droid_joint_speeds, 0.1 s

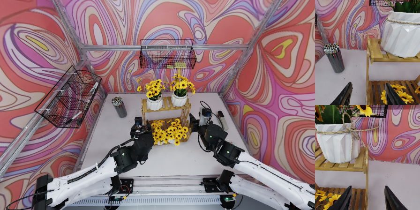R joints 45 54 39 5 38 6, 299 -149 282, 98 13 -14, 13 -99 -1, 49. L joints -62 57 42 -7 -63 -21, 260 143 272, 98 6 -16, 7 -100 3, 49. Camera -50 64 794, 64 -1 -77, -1 -100 0

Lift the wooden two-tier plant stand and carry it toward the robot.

[-0.02, -0.02, 0.04, -0.07, -0.03, -0.02, 0.47, -0.02, -0.01, 0.00, -0.03, -0.03, -0.01, 0.46]
